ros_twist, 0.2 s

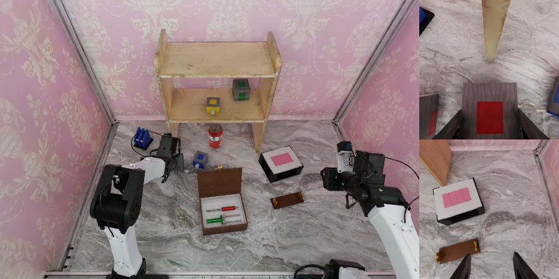R 298 -328 200, 71 0 -71, -1 -100 -1, 49. L 455 235 42, 60 3 -80, 8 -100 2, 61. Camera -119 70 883, 64 1 -77, 0 -100 -1

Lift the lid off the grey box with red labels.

right_twist: {linear: {x: 0.000, y: 0.000, z: 0.000}, angular: {x: 0.00, y: 0.00, z: 0.00}}
right_gripper: {position: 0.050}
left_twist: {linear: {x: 0.002, y: -0.003, z: -0.027}, angular: {x: 0.02, y: 0.01, z: 0.01}}
left_gripper: {position: 0.057}
